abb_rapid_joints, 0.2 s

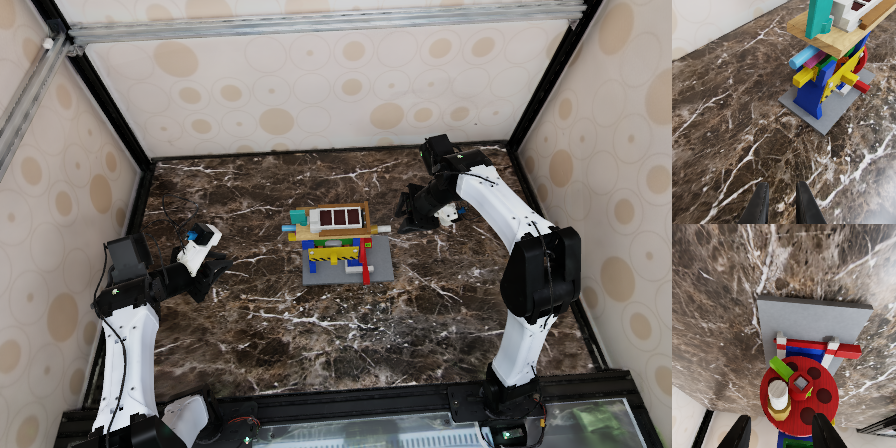R joints 14 110 96 -64 -23 105, 384 -144 145, 9 43 -90, -99 0 -10, 37. L joints 16 62 47 -40 50 48, 278 253 201, 57 -63 -53, -74 -67 0, 19. Camera -113 46 927, 54 -4 -84, -7 -100 0
T_ROB_R: MoveAbsJ [13.9,110.0,96.3,-64.0,-23.2,104.8], vmax, fine, tool0;
T_ROB_R: g_MoveTo 37.2;
T_ROB_L: MoveAbsJ [16.0,62.0,47.3,-40.3,50.0,47.7], vmax, fine, tool0;
T_ROB_L: g_MoveTo 18.8;

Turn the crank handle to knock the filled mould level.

T_ROB_R: MoveAbsJ [14.3,112.1,98.8,-66.5,-26.3,106.4], vmax, fine, tool0;
T_ROB_R: g_MoveTo 37.7;
T_ROB_L: g_MoveTo 18.9;
